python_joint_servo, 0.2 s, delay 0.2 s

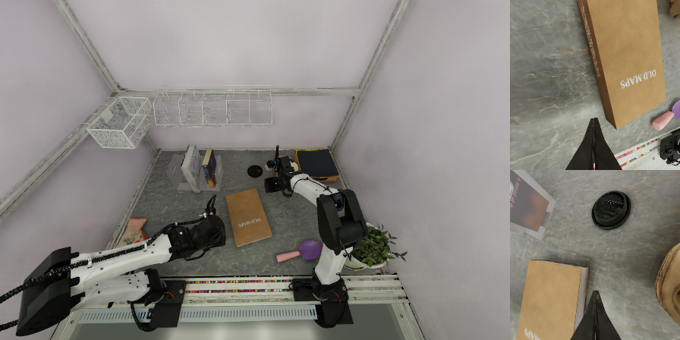R joints 16 106 72 -24 -19 5, 418 -123 79, 37 46 -81, 35 -88 -33, 0. L joints -56 72 37 -25 -9 -59, 184 73 70, 39 -32 -86, 1 -94 35, 0. Camera -50 -64 793, 63 0 -78, -1 -100 -1
right.servo_j([0.285, 1.858, 1.249, -0.411, -0.329, 0.089])
right.gripper.move(0.000)
left.servo_j([-0.981, 1.262, 0.651, -0.439, -0.157, -1.029])
left.gripper.move(0.000)

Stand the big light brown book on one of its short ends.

right.servo_j([0.276, 1.853, 1.238, -0.418, -0.357, 0.086])
left.servo_j([-0.969, 1.251, 0.673, -0.454, -0.158, -1.016])
